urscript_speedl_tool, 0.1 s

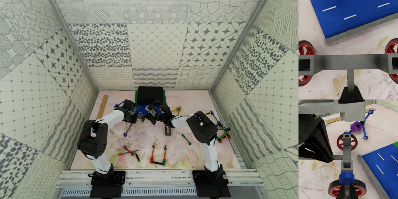R -37 790 488, -90 34 26, 32 12 94, 6. L -128 812 472, 21 92 33, 95 -10 -31, 8. Camera 877, -1 77 64, 100 1 0

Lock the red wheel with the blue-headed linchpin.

speedl(in_tool([-0.027, -0.003, 0.008, 0.00, 0.00, 0.00]), a=5) # right
rq_move(255) # right
speedl(in_tool([-0.002, 0.004, 0.001, 0.00, 0.00, 0.00]), a=5) # left
rq_move(255) # left
